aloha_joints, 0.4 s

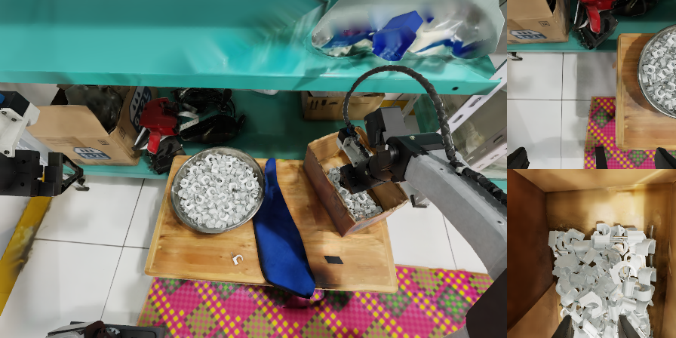R joints 10 105 80 -50 -6 -13, 389 -225 84, 23 15 -96, 40 -91 -4, 35. L joints 12 78 97 -83 6 10, 280 349 294, 46 -1 -89, -1 -100 1, 93. Camera 97 -21 686, 46 5 -89, 6 -100 -3
[0.208, 1.356, 1.696, -1.445, 0.109, 0.181, 1.00, 0.172, 1.836, 1.398, -0.874, -0.104, -0.227, 0.38]

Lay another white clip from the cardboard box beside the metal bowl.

[0.208, 1.356, 1.696, -1.445, 0.109, 0.181, 1.00, 0.181, 1.833, 1.390, -0.894, -0.105, -0.217, 0.37]
